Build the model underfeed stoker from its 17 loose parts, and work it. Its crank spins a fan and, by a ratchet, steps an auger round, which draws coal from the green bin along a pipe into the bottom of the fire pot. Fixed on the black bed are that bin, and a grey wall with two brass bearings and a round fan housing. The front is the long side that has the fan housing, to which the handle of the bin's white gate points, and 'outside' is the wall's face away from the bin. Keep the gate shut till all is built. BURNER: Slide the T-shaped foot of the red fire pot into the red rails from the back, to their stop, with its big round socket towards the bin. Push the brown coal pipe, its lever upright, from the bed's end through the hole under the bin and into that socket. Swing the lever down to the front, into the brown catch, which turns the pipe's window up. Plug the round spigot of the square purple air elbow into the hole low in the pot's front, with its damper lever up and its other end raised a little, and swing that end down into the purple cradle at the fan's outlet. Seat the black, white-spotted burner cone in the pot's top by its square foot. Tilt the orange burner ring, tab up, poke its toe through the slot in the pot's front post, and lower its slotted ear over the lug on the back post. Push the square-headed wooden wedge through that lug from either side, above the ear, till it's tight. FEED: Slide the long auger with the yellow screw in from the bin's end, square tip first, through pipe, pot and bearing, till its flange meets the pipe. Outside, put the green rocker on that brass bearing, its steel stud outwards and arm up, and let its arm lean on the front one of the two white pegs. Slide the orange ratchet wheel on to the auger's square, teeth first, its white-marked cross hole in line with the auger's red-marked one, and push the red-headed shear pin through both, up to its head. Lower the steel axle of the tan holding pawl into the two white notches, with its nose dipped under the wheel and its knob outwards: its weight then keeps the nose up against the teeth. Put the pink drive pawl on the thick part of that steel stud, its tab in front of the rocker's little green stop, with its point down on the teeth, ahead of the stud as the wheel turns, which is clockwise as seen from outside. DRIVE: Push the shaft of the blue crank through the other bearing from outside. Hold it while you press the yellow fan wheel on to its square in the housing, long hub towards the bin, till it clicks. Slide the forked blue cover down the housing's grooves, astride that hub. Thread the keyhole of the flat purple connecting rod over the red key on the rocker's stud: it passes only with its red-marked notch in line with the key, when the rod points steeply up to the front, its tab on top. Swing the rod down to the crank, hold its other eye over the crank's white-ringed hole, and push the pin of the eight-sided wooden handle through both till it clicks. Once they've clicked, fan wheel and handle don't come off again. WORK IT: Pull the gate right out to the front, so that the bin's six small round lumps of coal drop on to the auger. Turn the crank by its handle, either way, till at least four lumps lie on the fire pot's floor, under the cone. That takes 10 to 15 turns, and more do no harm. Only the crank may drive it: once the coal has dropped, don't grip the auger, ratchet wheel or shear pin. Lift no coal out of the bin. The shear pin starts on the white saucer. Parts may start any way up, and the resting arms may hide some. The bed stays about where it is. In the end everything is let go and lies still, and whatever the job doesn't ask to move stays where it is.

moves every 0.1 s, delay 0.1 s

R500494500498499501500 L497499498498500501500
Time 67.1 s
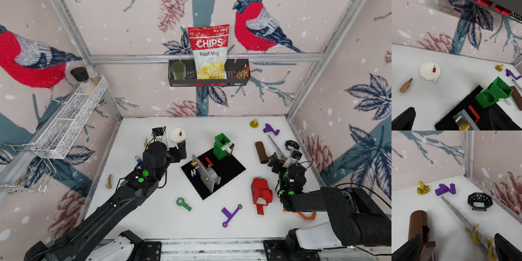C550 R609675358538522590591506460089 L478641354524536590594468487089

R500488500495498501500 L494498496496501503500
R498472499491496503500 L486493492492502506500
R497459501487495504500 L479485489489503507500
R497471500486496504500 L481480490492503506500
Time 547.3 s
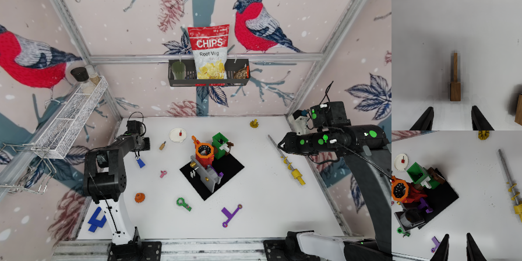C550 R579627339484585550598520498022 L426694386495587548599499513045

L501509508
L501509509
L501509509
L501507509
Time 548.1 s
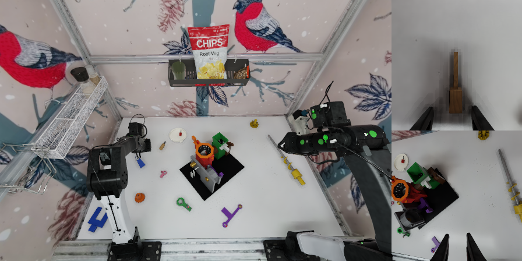C550 R579627339484585550598520498022 L426699387495588547599499513045

L501499508
L501499507
L500498506
L500497506
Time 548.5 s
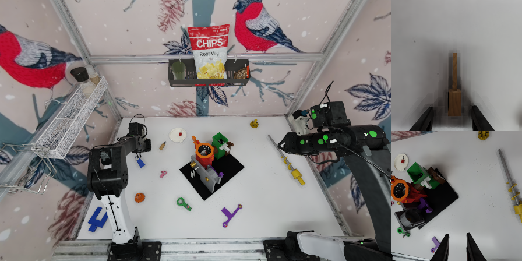C550 R579627339484585550598520498022 L426700388495588548599499513045

L500497506
L500498506
L500498506
L500497506
L500498506
L500498506
L500498506
L500496509
L500495511
L500496510
L500498504
hold
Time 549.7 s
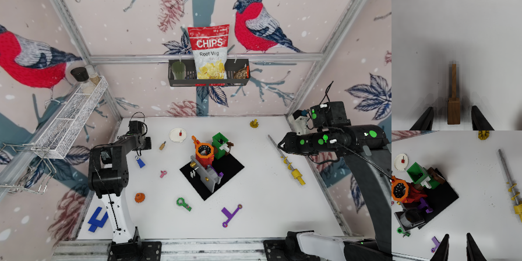C550 R579627339484585550598520498022 L426698391495586550599499513045

L501504496
L501505493
L501505493
L501505493
L501504494
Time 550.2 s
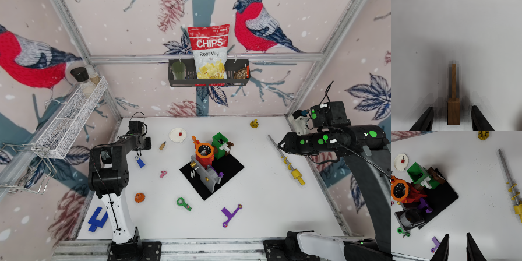C550 R579627339484585550598520498022 L426698391495587550599499513045

L501502495
L501501496
L500500498
L500499498
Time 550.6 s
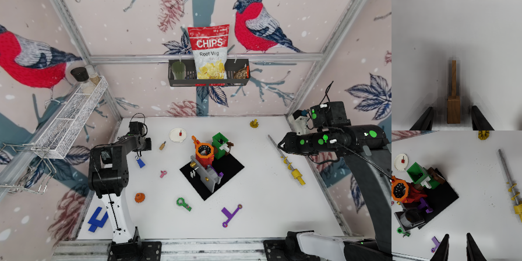C550 R579627339484585550598520498022 L426699390495587549599499513045

L500499498
L500499498
L500499498
L500499498
L500499498
hold
L500498500
L500498499
L501498499
L501498499
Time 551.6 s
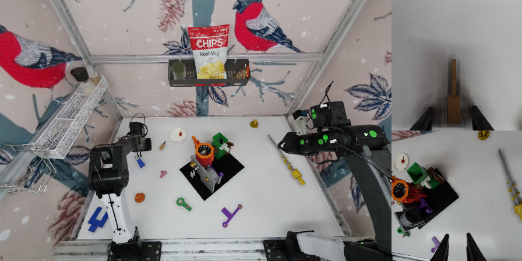C550 R579627339484585550598520498022 L426700390495587549599499513045

L500498499
L500498499
L501498499
L501498499
L500498499
L501498499
L501498499
L501498499
L501498499
L501498499
L500498499
L501498499
L501498499
L500498499499500500460
L500498499499500500460
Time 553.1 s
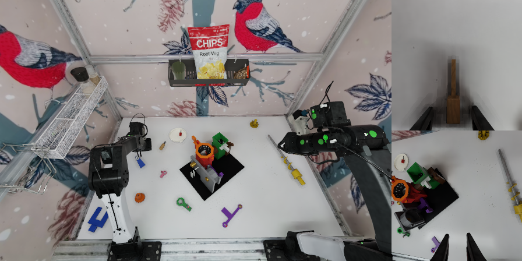C550 R579627339484585550598520498022 L426700390495587549599499513025

L500498499499500500476
L500499499499500500485
L500499499499500500485
L500499499499500500485
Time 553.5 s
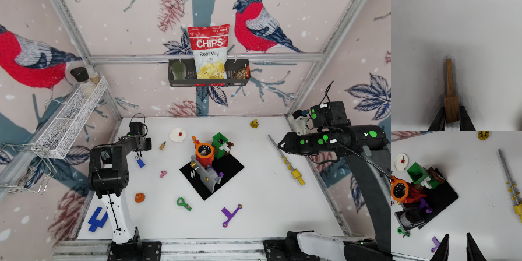C550 R579627339484585550598520498022 L426699390495587549599499513016

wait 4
L500488501501500500490
L500476503502500500490
L508465498503505501490
L516456495504510501490
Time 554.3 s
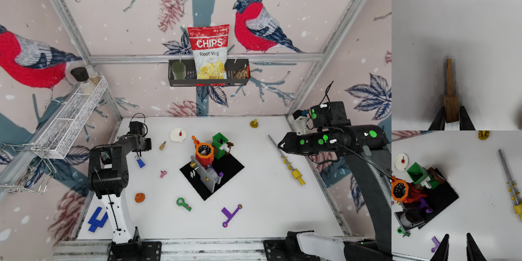C550 R579627339484585550598520498022 L427697388495589546599499513016

L526459489503515502490
L533470483501518501490
L534485479498518501490
L535493475497519501490
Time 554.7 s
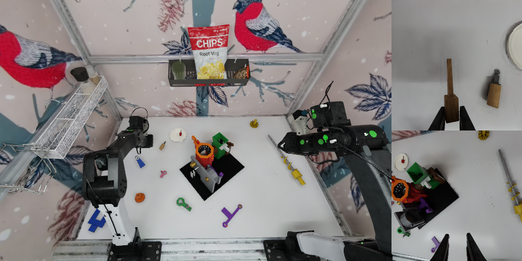C550 R579627339484585550598520498022 L436684384501587549600500498016

L535492476497520501490
L534487478499520501490
L535482481501521500490
L536482479501522500490
